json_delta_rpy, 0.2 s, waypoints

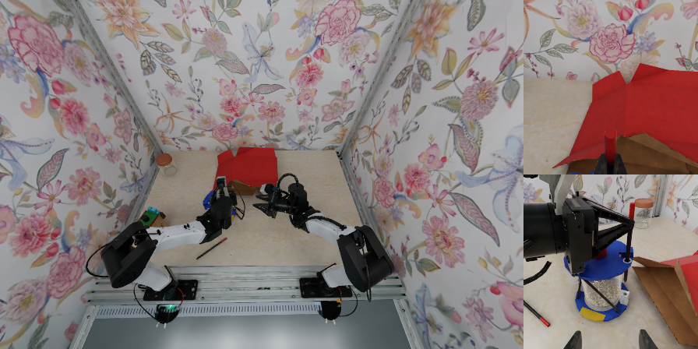R 296 -38 180, 31 92 -23, 95 -32 -1, 41. L 365 106 197, 98 12 -13, 12 -99 -1, 6. Camera -121 -50 881, 63 -1 -78, -2 -100 0

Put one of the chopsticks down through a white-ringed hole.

{"right": {"position": {"x": 0.0, "y": 0.1, "z": 0.2}, "rotation": {"roll": 0.0, "pitch": -0.1, "yaw": 0.0}}, "left": {"position": {"x": 1.3, "y": -1.1, "z": -15.7}, "rotation": {"roll": 0.4, "pitch": 0.2, "yaw": 0.8}, "grip": 0.00}}
